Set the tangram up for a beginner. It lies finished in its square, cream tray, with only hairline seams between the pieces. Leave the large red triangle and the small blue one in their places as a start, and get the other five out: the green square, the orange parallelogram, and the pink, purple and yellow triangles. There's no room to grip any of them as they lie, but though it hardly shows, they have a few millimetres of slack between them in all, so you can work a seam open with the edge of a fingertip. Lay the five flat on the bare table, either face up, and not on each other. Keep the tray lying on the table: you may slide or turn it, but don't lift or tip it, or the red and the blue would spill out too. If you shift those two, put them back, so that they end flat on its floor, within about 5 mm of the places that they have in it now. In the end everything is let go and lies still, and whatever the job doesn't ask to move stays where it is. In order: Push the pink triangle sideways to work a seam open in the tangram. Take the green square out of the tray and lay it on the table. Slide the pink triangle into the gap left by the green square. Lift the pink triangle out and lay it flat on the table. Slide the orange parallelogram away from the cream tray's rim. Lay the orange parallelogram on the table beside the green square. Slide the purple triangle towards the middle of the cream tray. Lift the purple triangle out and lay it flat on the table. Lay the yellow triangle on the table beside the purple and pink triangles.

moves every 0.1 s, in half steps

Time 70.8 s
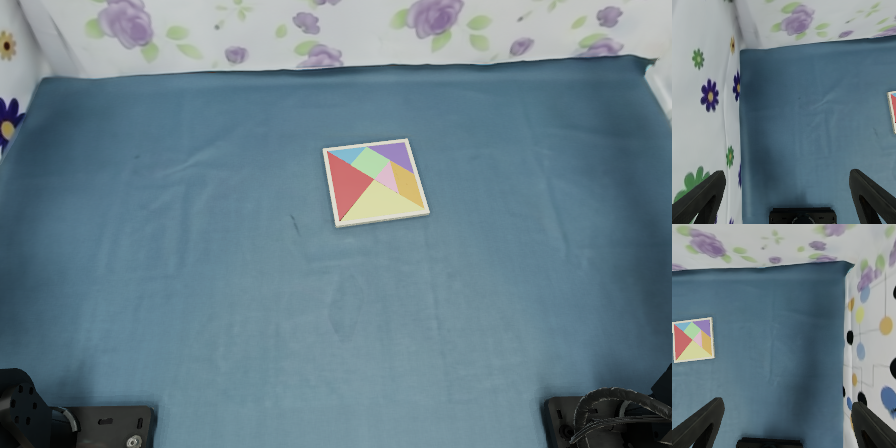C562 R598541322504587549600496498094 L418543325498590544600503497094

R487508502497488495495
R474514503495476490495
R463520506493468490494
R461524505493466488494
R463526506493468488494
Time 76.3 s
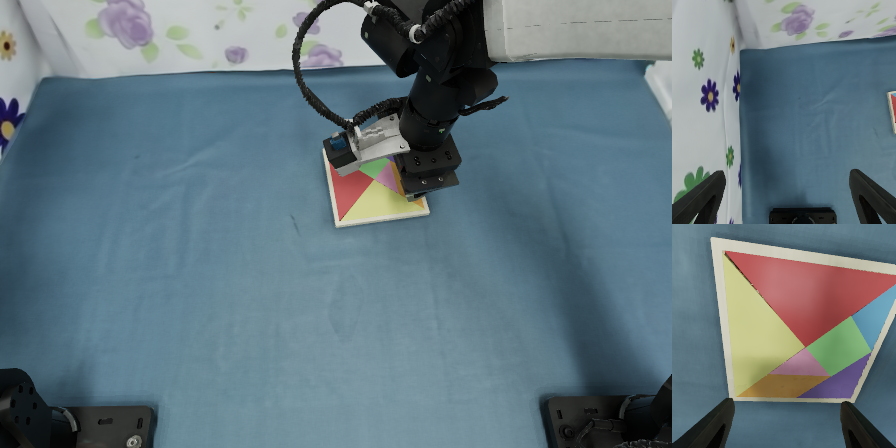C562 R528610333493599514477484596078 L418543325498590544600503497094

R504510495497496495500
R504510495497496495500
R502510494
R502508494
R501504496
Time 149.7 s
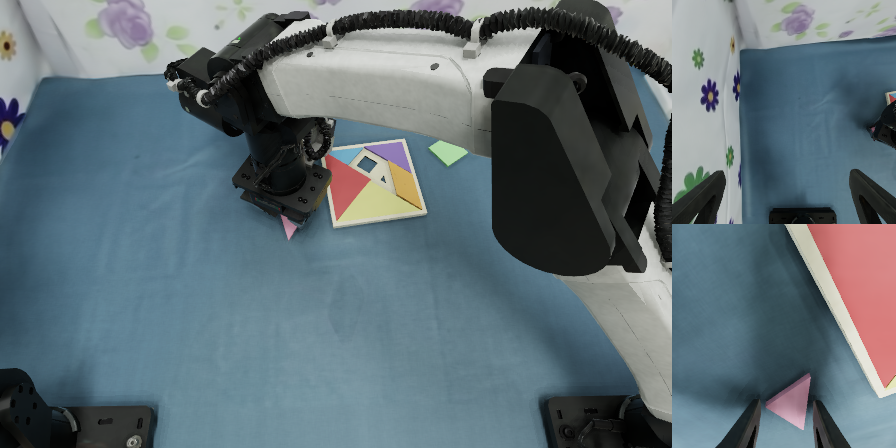C562 R490618320506600496589492454039 L418543325498590544600503498094

R497496503
R497496503
R497496503
R491454508507500510500
R487414511513500518500
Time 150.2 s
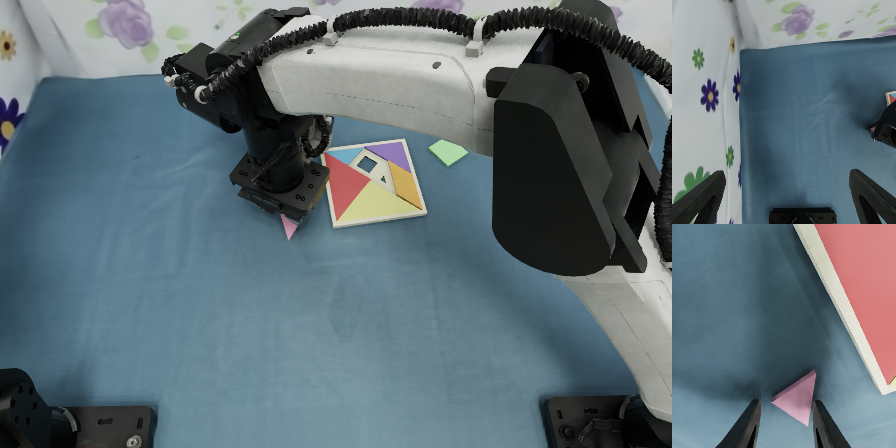C562 R489616320504600497589495454039 L418543325498590544600503498094

R495422511512502516500
R501442513509504511500
R530476525503512503540
R559504542499518498540
R578506554499524498528
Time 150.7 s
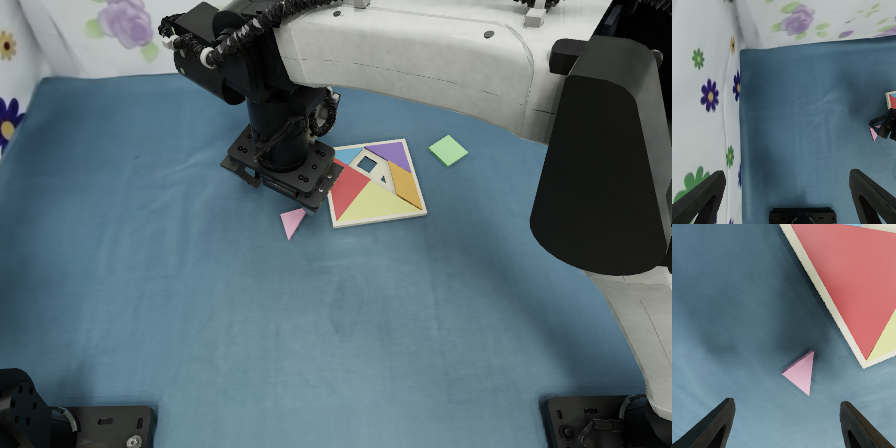C562 R492609323500600500587500451080 L418543325498590544600503498094

R567498550500520500509
R559486554505522504505
R553482555507520506500
R564486560507524504500
R550490552507518504500
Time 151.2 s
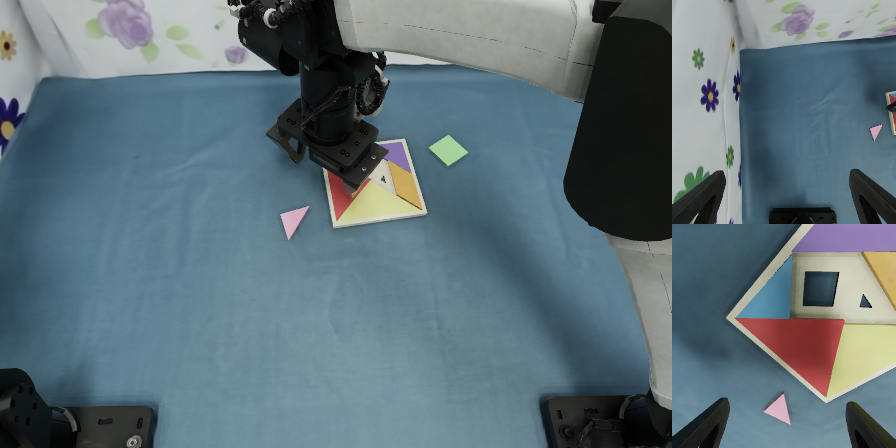C562 R503609330502600498580497440086 L418543325498590544600503498094

R554492557507520504500
R556492558507522504500
R560492559507522504500
R555490553507520504500
R549494547507518504500
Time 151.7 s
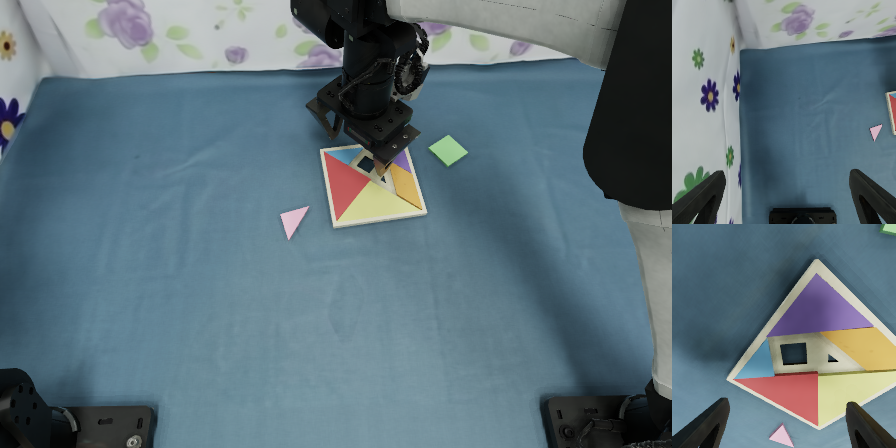C562 R515609340502600497571496429086 L418543325498590544600503498094

R539496538506514502500
R532498532506512502500
R529498529506512502500
R524504524504508501500
R518510518504506501500
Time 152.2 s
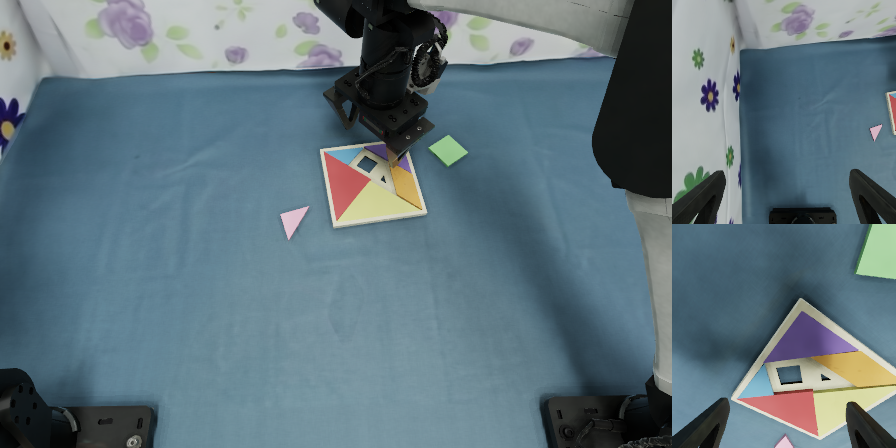C562 R520609344502600497566496425086 L418543325498590544600503498094

R513516514502504499500
R512522510
R512528510499504498500
R512530510
R512528510
R512528510
R512528510
R512528510
R512528510
R510528509
R509526505
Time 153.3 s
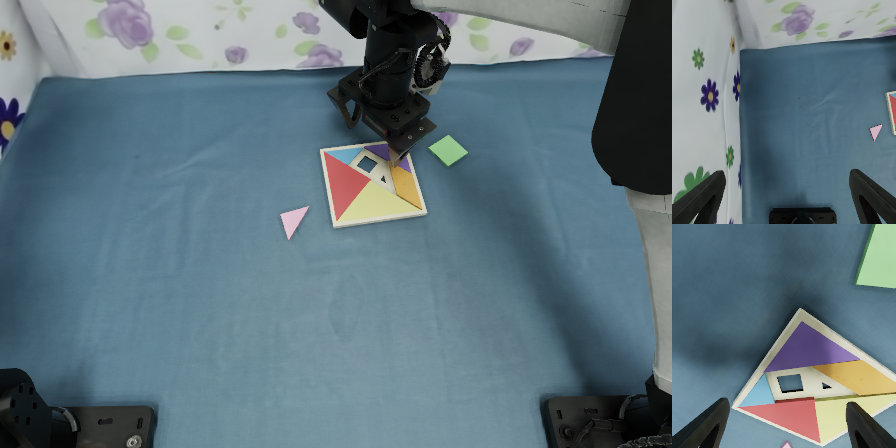C562 R521611345502600497565496424086 L418543325498590544600503498094

R504520501
R502508501
R499500502
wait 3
R504506499499500498500
R506514500
R508518500495500496500
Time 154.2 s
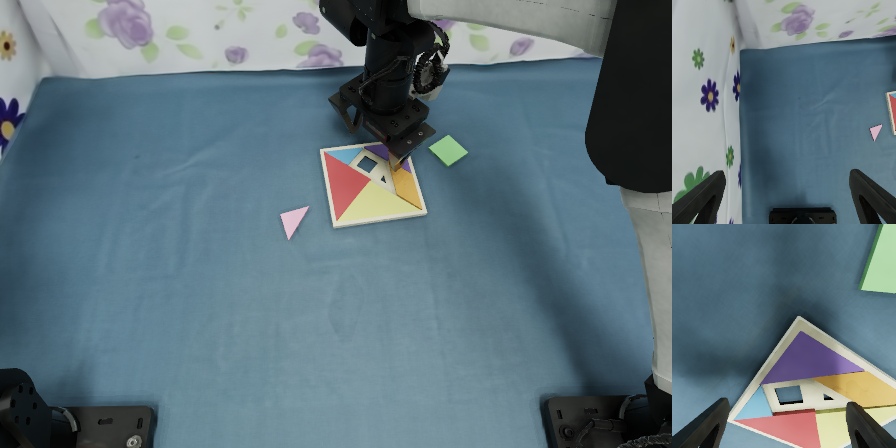C562 R521613345503600496565495424086 L418543325498590544600503498094

R510522501495500496500
R508522500495500496500
R506514500
R504512499497498497500
R504510499
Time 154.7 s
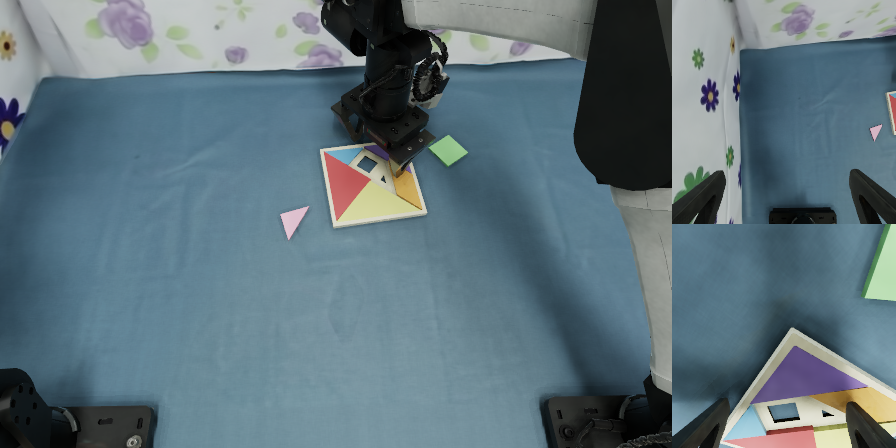C562 R522617345505600494564492424086 L418543325498590544600503498094

R502508499
R502506499
R502506499
R502506501
R502506501
R502504499
R502504499
R502504501
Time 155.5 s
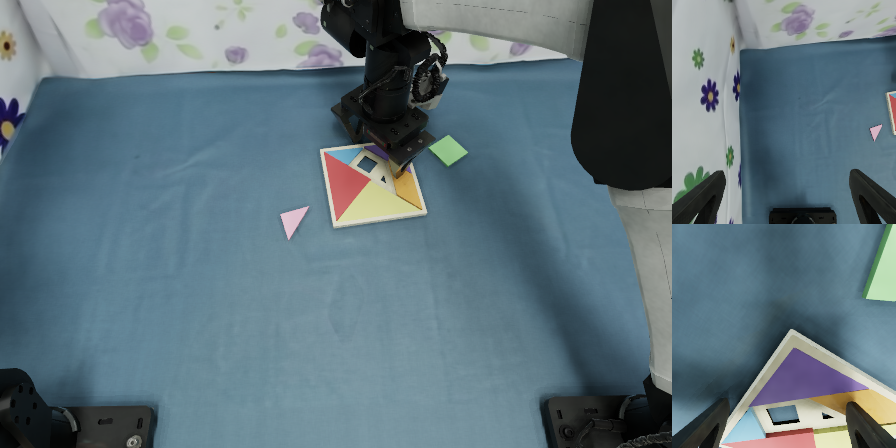C562 R522617345505600493564491424086 L418543325498590544600503498094

R502504501
R502504501
R502504499
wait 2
R506510493498498499494
R512514489497498497494
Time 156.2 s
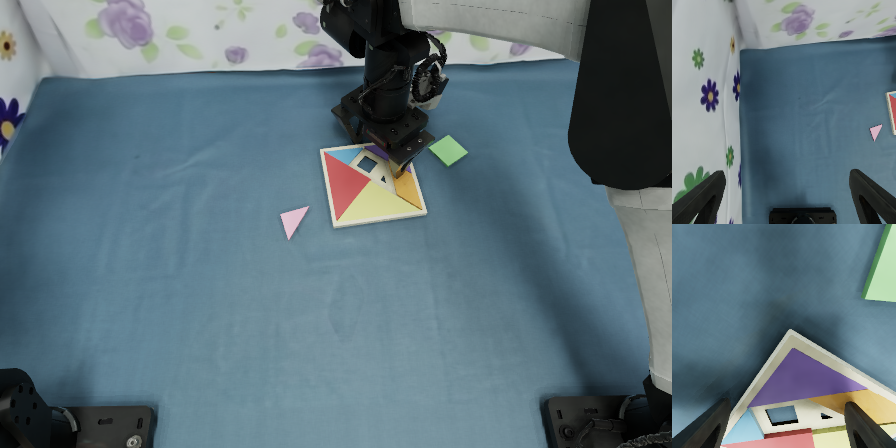C562 R522617344506600492565490424083 L418543325498590544600503498094

R506514493497500497488
R502514501497500497488
R499514502495500496488
R497514503493500496490
R498516501495500496488
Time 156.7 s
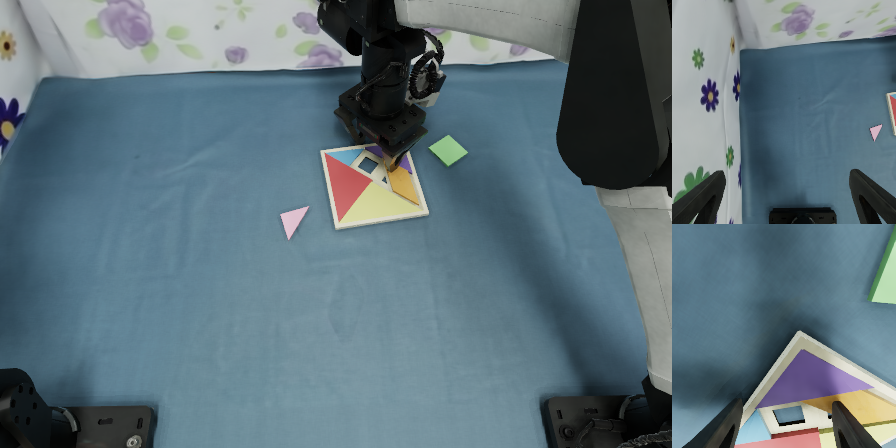C562 R522617346507599492565489425066 L418543325498590544600503498094

R501514498497500497492
R501514496497502497495
R504514495
R504514495
R504514493
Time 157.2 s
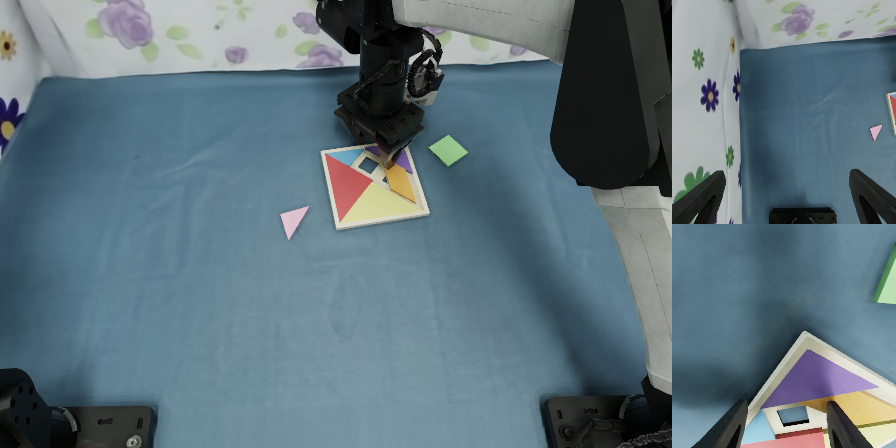C562 R522617346507599492565489425058 L418543325498590544600503498094

R498468501507500504500
R491422510516500511500
R490406512519500514500
R489388516522500517500
R492402506521494514508
R499422496518486511508
R503442488514472510488
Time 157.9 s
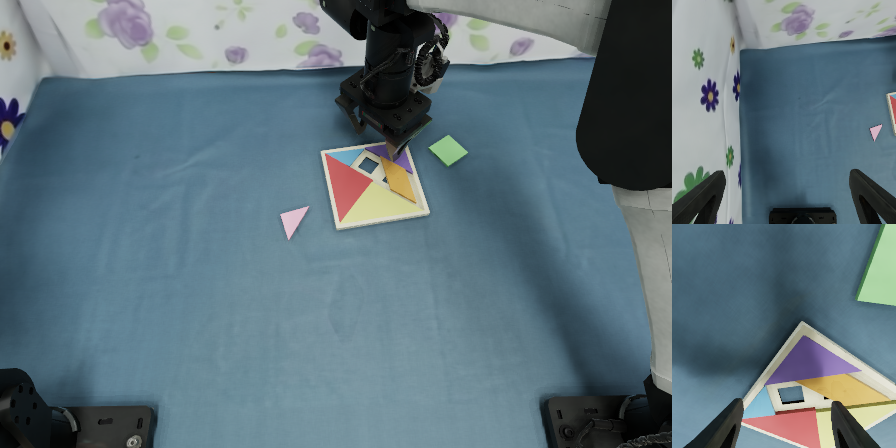C562 R522612346505600495568493428061 L418543325498590544600503498094

R501448488514462510488
R495442494518454511488
R492434498521450514488
R492430500523448515488
R492432500521446514494
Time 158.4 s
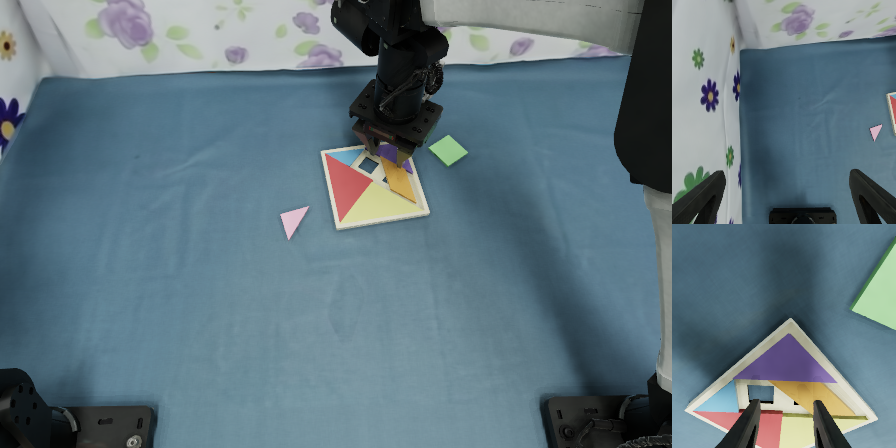C562 R526613341506600496586492449039 L418543325498590544600503498094

R492434500521444514500
R490438499521444514500
R493438496521444512500
R490438497521444514500
R490438499521444514500
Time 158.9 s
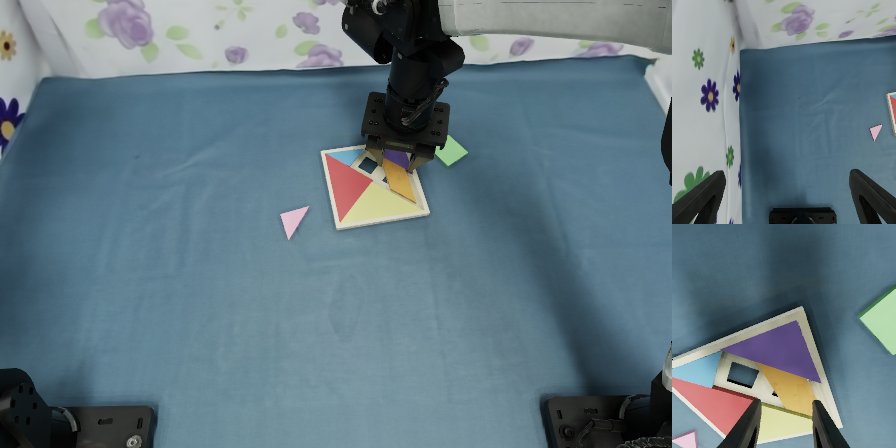C562 R528613338506600499597494477038 L418543325498590544600503498094

R488438499521444512500
R487446501521446512500
R487452501519446512500
R484460504516460511500
R483466508514474510500
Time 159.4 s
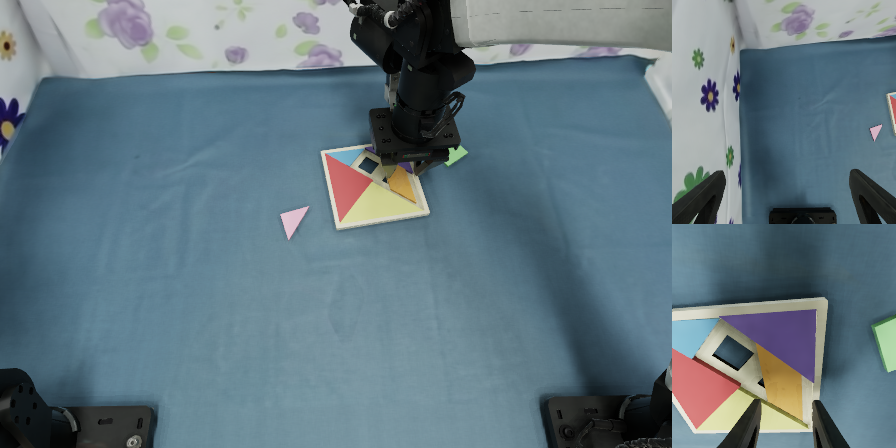C562 R530614336505600501599494510038 L418543325498590544600503498094

R483466510512486510500
R484472506510494509500
R484478504508498509500
R487484502506498508500
R487488502504500507500
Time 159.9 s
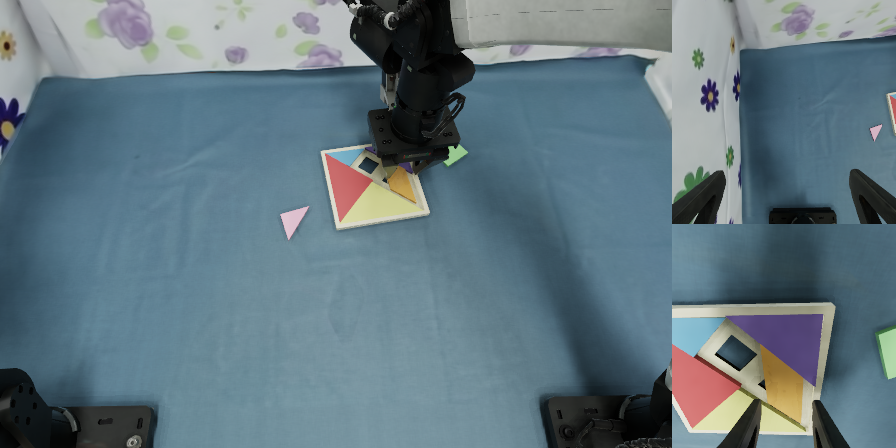C562 R529614336505600502599495514038 L418543325498590544600503498094

R487488502505500506500
R487488502504500507500
R487486502504500507500
R484484504506500508500
R484482504506500508500
R484482504506500508500
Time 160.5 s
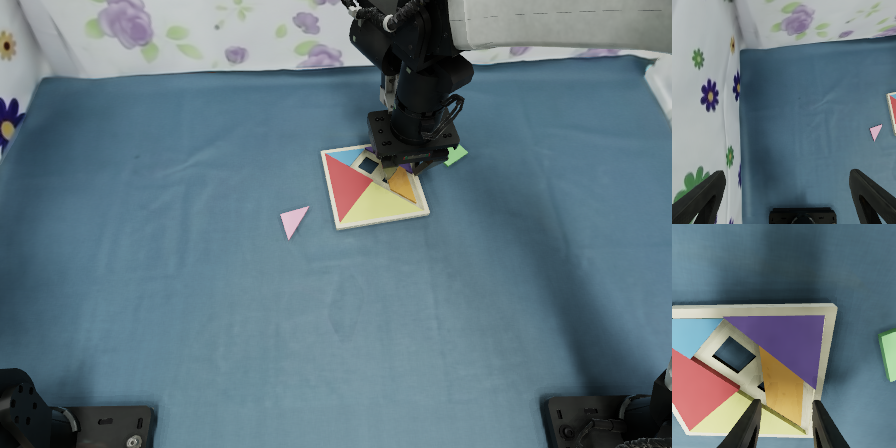C562 R529615336505600502599495515038 L418543325498590544600503498094

R487482502504500507500
R489484501505500506500
R490484499503500505500
R492484500503500505500
R494482500
R494484500
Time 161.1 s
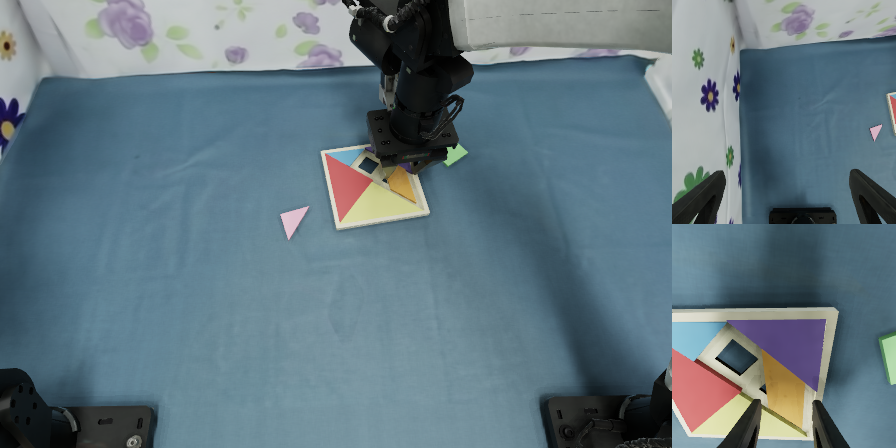C562 R529614337504600503599495515038 L418543325498590544600503498094

R496486501
R496490499
R498498499
R499500498
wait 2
R499510496499498498500
R500516494497494497500
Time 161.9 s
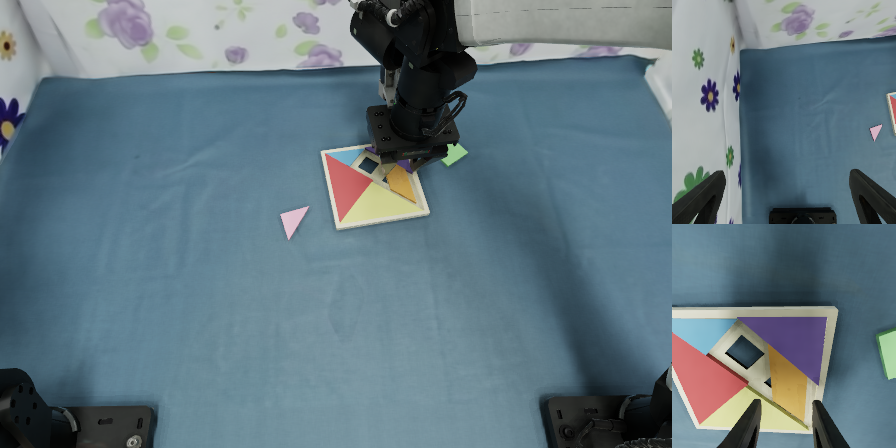C562 R528613336503600504599496515038 L418543325498590544600503498094

R500520494495492494500
R502524494495494494500
R504530495493494494500
R506536495491496493500
R506540493491496493500
R506540493491496493500
R506540493491496493500
R506540493491496493500
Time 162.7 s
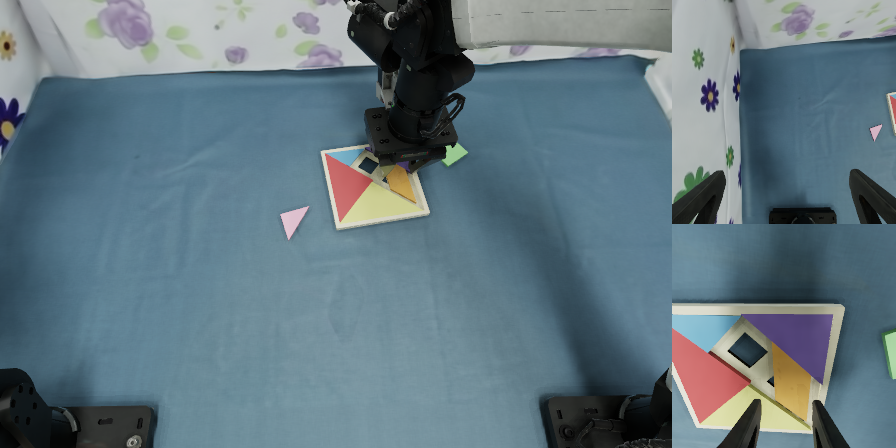C562 R528613336503600504599496516038 L418543325498590544600503498094

R508540494492496491500
R506532493491496493500
R505518497495498494500
hold
hold
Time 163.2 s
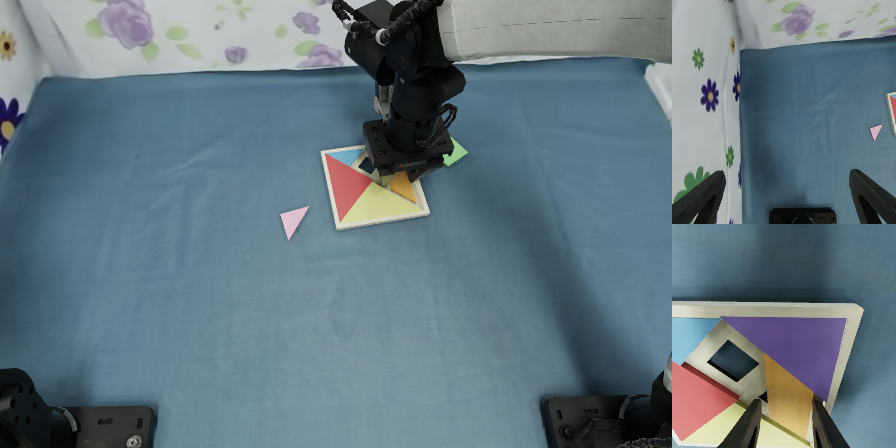C562 R528618335506600500598494518038 L418543325498590544600503498094

hold
R499500502500500500495
R499500502500500500495
R499500502500500500494
R501500502500500500494
R503500503501500498494
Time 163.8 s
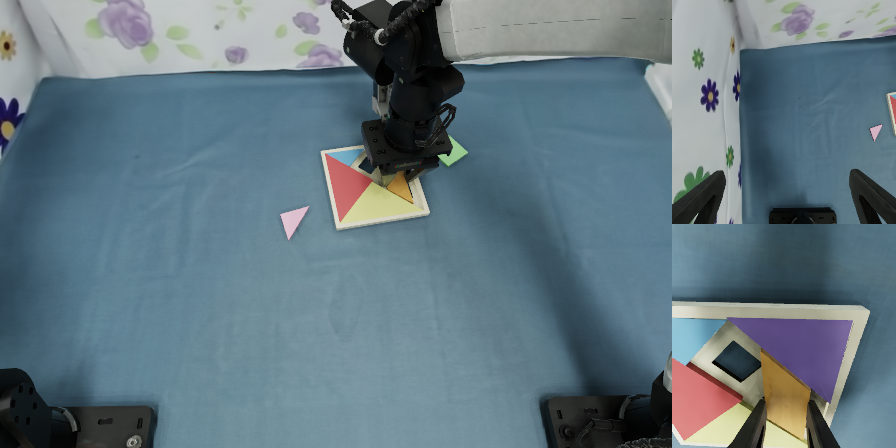C562 R528618335505600500598495518029 L418543325498590544600503498094

R504500501501500498494
R504500501501502498495
R504500501501502498495
R501490504502500501507
R500480506506500502500
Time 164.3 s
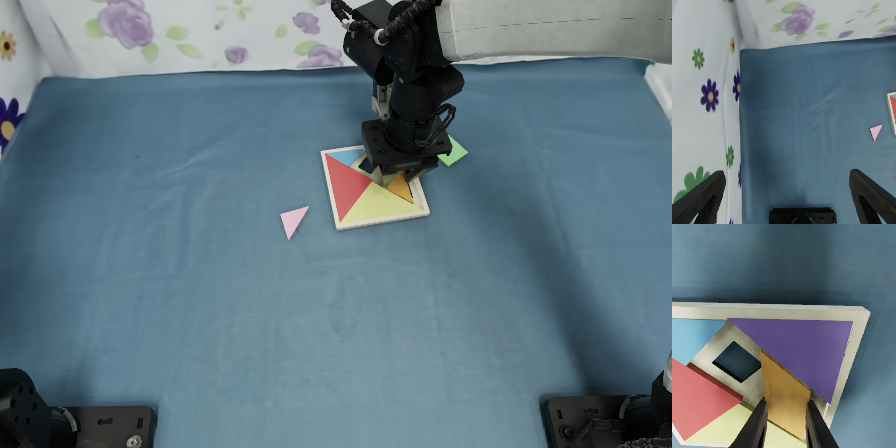C562 R528618335505600500598495518028 L418543325498590544600503498094

R494436513516500509500
R488394519525500515500
R494400519525492515500
R500414515521482512500
R534442499517474507500
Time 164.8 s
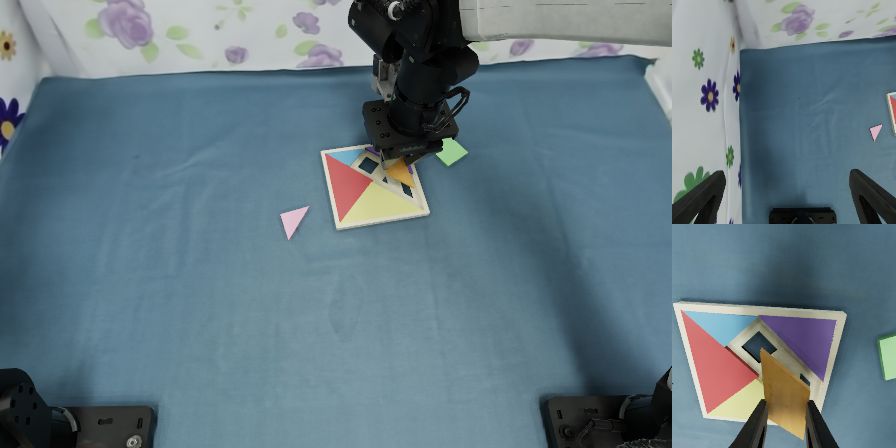C562 R527610337500600507597498523028 L418543325498590544600503498094

R562466487512470501500
R582470482512472501500
R584460491516472502500
R580458496519470506500
R574460496520470504500
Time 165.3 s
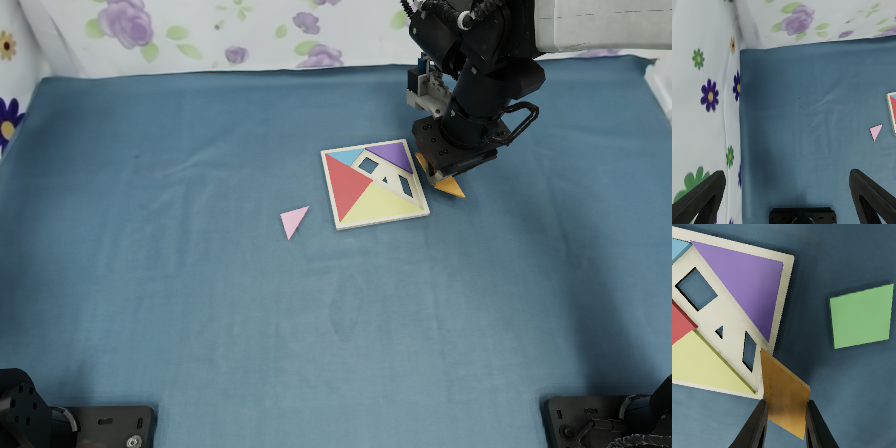C562 R544609331502600506592496538028 L418543325498590544600503498094

R568472495516462502500
R560480494515454500500
R539496495508462500500
R520506497504474499500
R506510500502486501500
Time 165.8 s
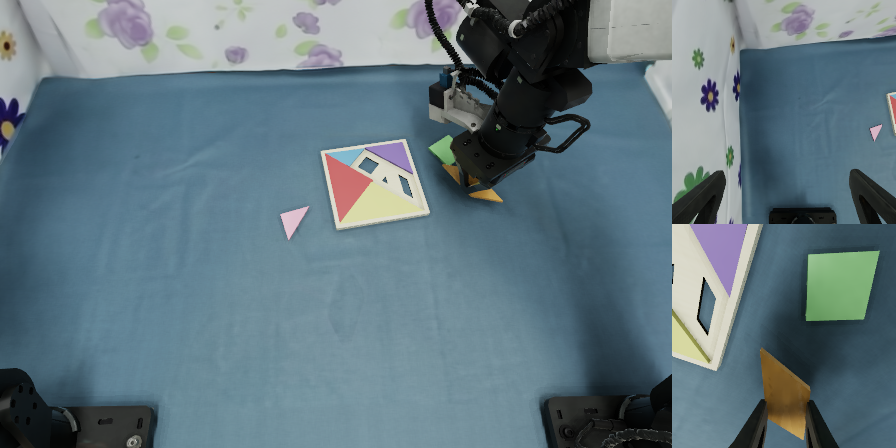C562 R553611329503600506584494554028 L418543325498590544600503498094

R502516499500492500500
R504524493496496499500
R506520493
R504516493498500499500
R504512495498500499500
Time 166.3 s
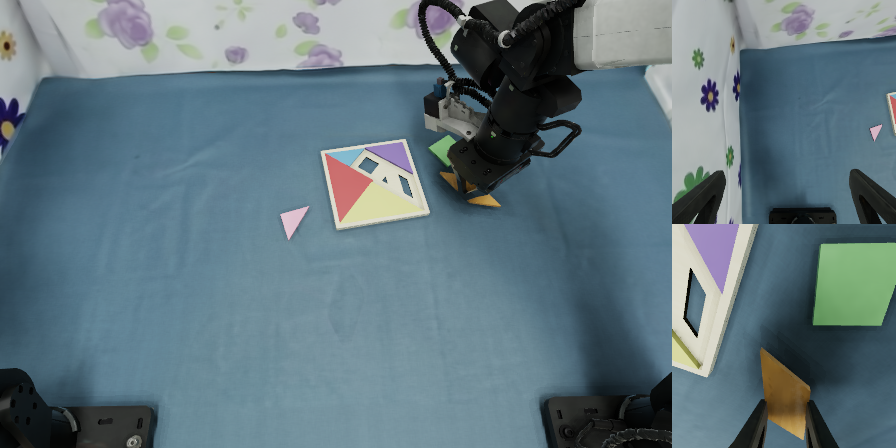C562 R553614328504600504582495557028 L418543325498590544600503498094

R506516493496500499500
R506518493
R504516493498500499500
R504510495
R504506495
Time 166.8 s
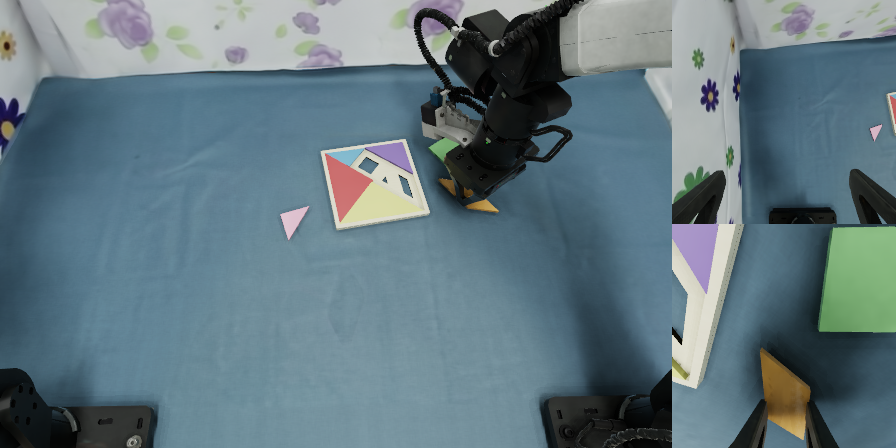C562 R553617328505600501582495558028 L418543325498590544600503498094

R504502495
R504502495
R504502495
R503498497
R502494501
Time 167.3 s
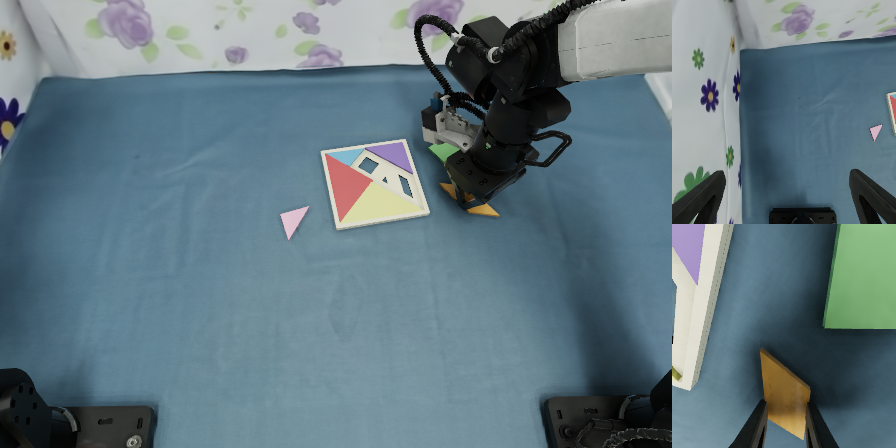C562 R554618327505600500582496558028 L418543325498590544600503498094

R501492502
R501492502
R501494502
R501494502
R499494502
R499494502
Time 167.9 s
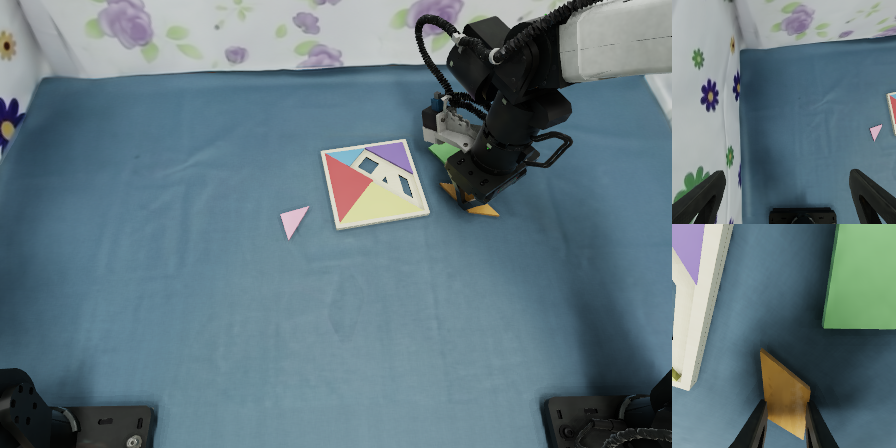C562 R554618327505600501582495558028 L418543325498590544600503498094

R499494502
R499494502
R499494502499500502514
R498496501499500502511
R498498501498500501505
hold
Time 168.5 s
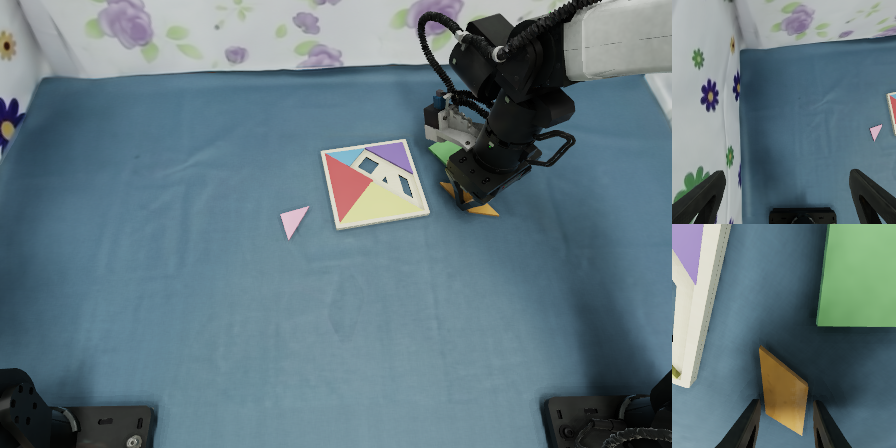C562 R554618327505600502582495557039 L418543325498590544600503498094

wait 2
R492454512513500506500
R487410525528500512500
R483418524526496512500
R483446516515492506500
R459490511501480498540
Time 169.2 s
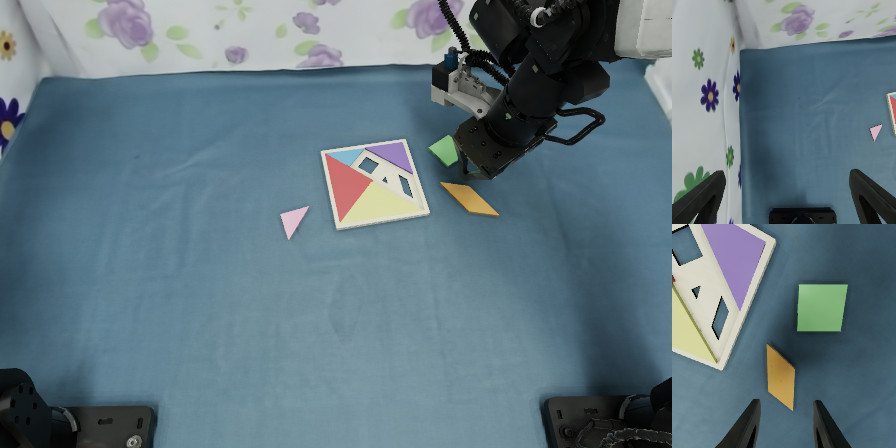C562 R552605332498599516581492558048 L418543325498590544600503498094

R437512509493470494540
R438516507493472494526
R431522507491470493506
R431522507491470493500
R439520510491474493500
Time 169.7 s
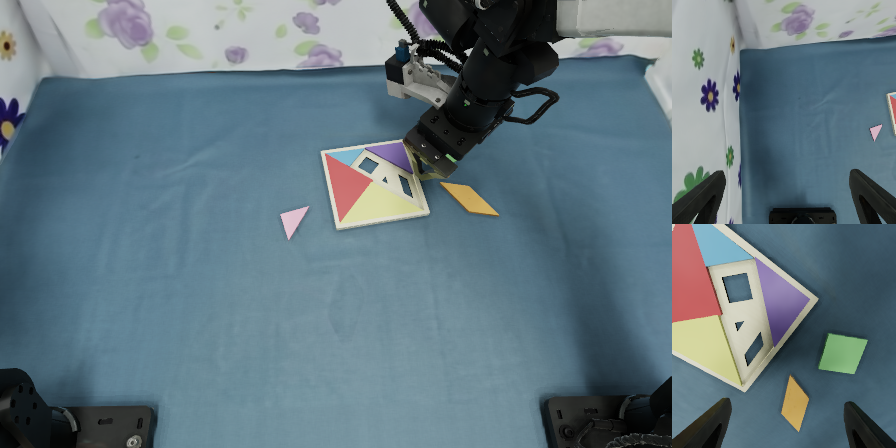C562 R539604337496599516570491571083 L418543325498590544600503498094

R434522506491472493500
R439522501492474491500
R441524504492476491500
R459526497491482493500
R469530493490482491500
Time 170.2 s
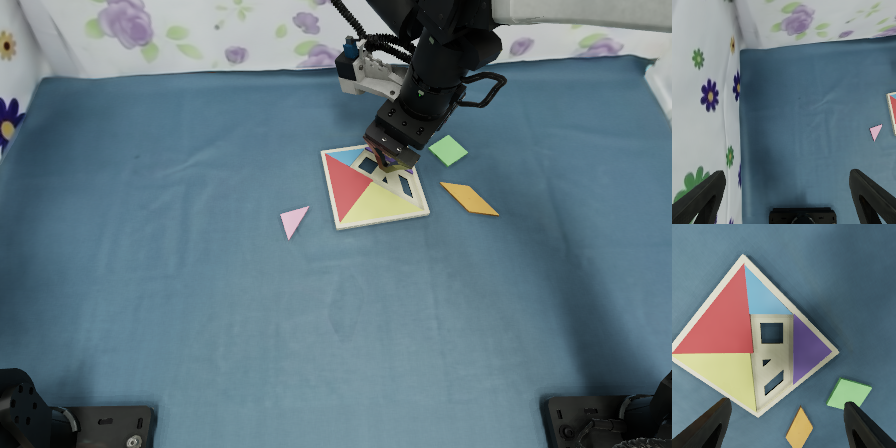C562 R528604340495599516559490580083 L418543325498590544600503498094

R475532493488482490500
R470534496490482491500
R476534491490486491500
R488538484488490490500
R496540484488494490500
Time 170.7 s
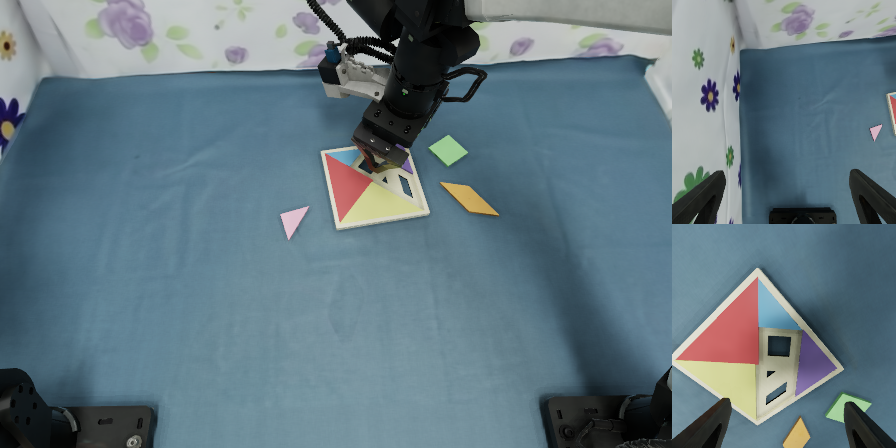C562 R524605341496599514553490584083 L418543325498590544600503498094

R500544485488496490500
R498546485488496490500
R498546485488496490500
R498544485490496493500
R498536487490496493500
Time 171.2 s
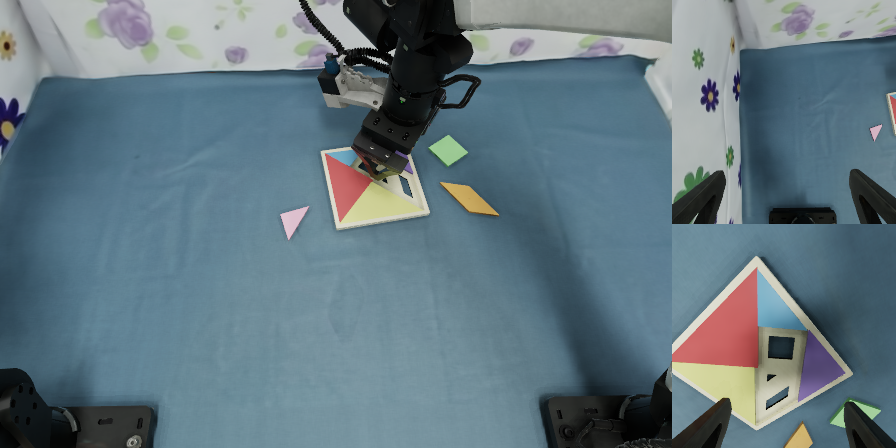C562 R524608340498599511552492585083 L418543325498590544600503498094

R497532489491498493500
R498532487491498493500
R498530487491498493500
R497530489491498493500
R497530489491498493500
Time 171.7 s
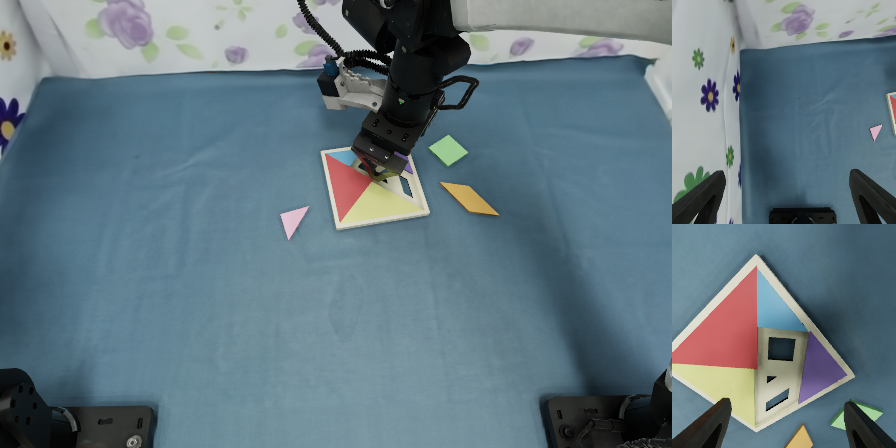C562 R524610340499599510552492585083 L418543325498590544600503498094

R497526489493498494500
R499514489
R499502496
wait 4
R502508499498500499500
R503514497497500497500
R504520495
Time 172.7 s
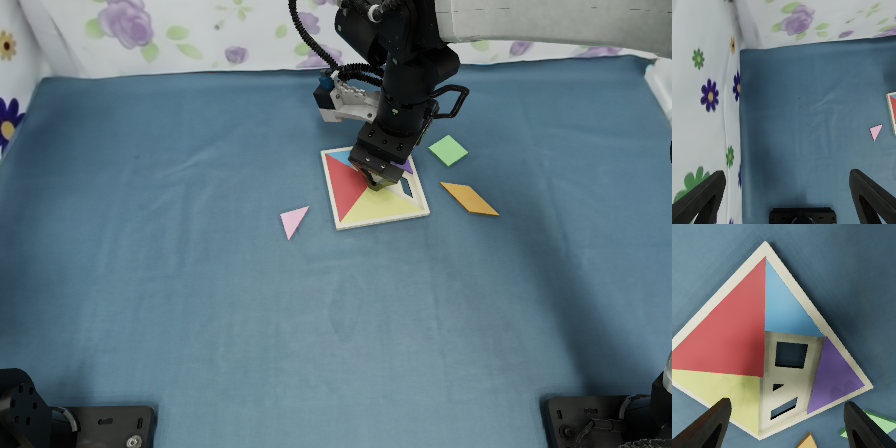C562 R524613338501600507551494586083 L418543325498590544600503498094

R504522495495500496500
R504522495495500496500
R504524495495500496500
R504524495495500496500
R503516497
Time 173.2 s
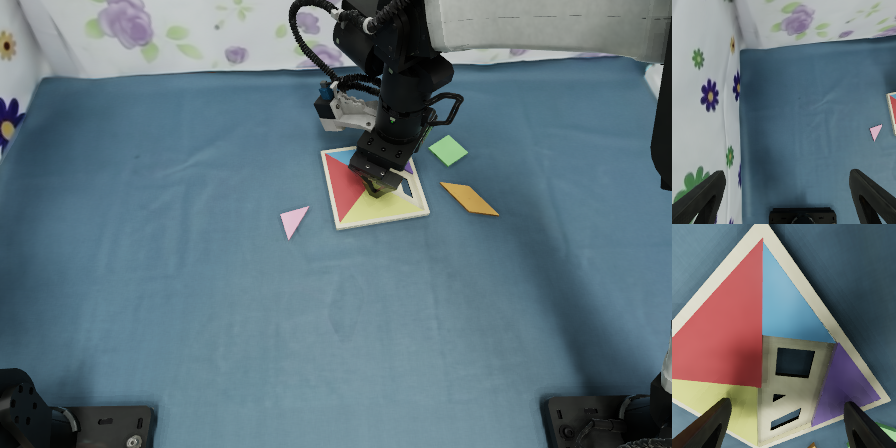C562 R524616338503600504551495586083 L418543325498590544600503498094

R501510496
R501506498
R501506498
R501508498
R501506498
R501506498
R501506498
R501506498
R501506498
R501506498
R501506498
R501506498
R501506498
R501510496499500498495
R500514492497500497495
R499514489497500497494
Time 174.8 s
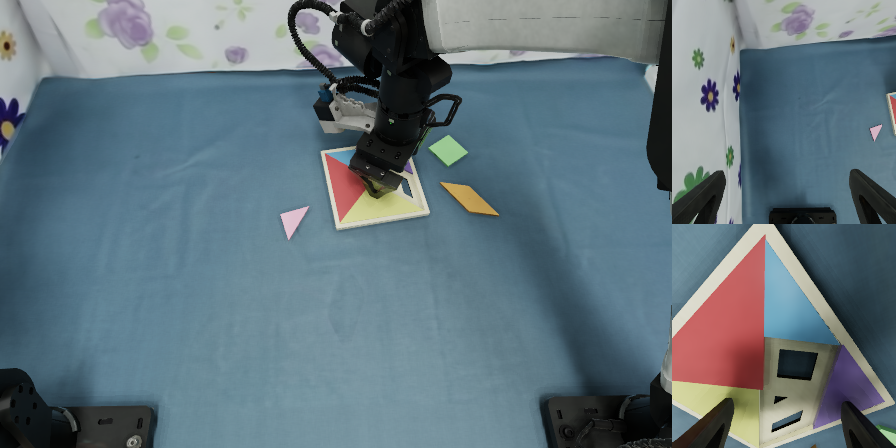C562 R524617337503600504551495586079 L418543325498590544600503498094

R497512489499500498494
R496512486499500498494
R496514484499502498494
R496514484498502499494
R496514484498502499494
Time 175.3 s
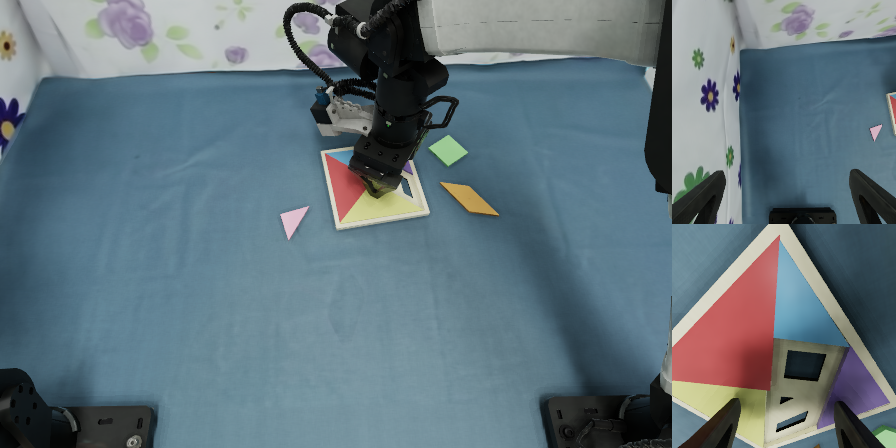C562 R523617336504600504550495587068 L418543325498590544600503498094

R498514487498502499494
R499514487498502499494
R501514490498504499494
R503514490498504499494
R502512492500504500494
